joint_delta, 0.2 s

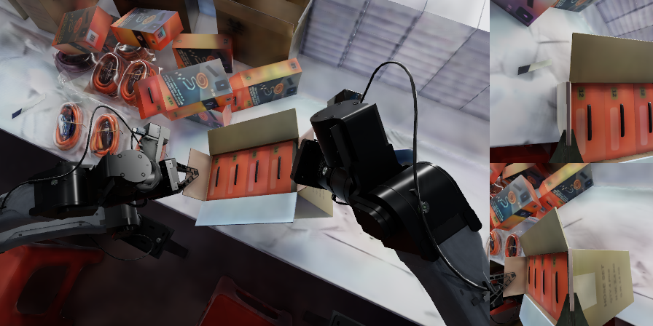R joints 56 92 108 -71 7 40, 233 -12 306, 42 40 -81, 30 -91 -29, 2. L joints -48 22 32 -47 -10 -76, 152 193 170, 65 -47 -60, 24 -62 75, 2. Camera 2 -2 805, 32 15 -93, 43 -90 0

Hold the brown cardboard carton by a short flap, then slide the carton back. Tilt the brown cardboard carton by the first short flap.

R495493545508453506498 L360503492514370393498
